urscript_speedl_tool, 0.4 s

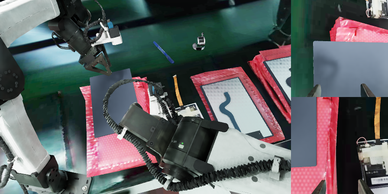R 1 449 156, -10 83 55, 98 0 18, 42. L -163 445 355, 52 82 -24, 19 -39 -90, 52. Camera 564, -7 88 47, 100 8 0

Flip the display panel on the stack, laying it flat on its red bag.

speedl(in_tool([-0.020, -0.110, 0.024, 0.22, 0.16, 0.13]), a=5) # right
rq_move(140) # right
speedl(in_tool([-0.009, -0.072, -0.010, -0.09, 0.13, -0.08]), a=5) # left
rq_move(114) # left
